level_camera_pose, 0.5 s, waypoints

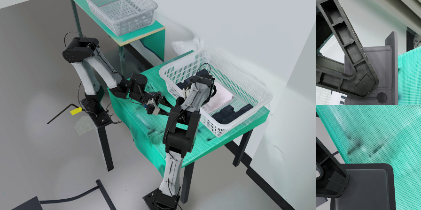R 88 959 804, -45 86 23, 89 46 0, 43. L 56 969 834, 89 24 -39, -42 79 -46, 34. Camera 1124, 0 74 67, 100 0 0
R522740451455586523589546500043 L514742459589524461458579454034

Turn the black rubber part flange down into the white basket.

R521739451456586525589545499026 L514742459589525462459578454028
